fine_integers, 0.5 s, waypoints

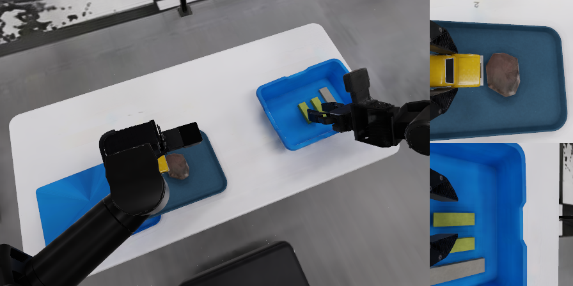R 485 -387 81, 62 3 -79, 4 -100 -1, 46. L 468 145 147, 12 8 -99, -99 1 -12, 47. Camera 237 48 817, 33 -12 -94, -35 -94 0
48474,-38734,8062,-29481,-590,-10217,4599,46811,14490,14717,-21180,21221,-464,4681

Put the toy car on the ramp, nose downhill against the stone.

49115,-38744,6230,-29465,-586,-10228,4462,46966,15435,11549,-21704,20681,2029,105
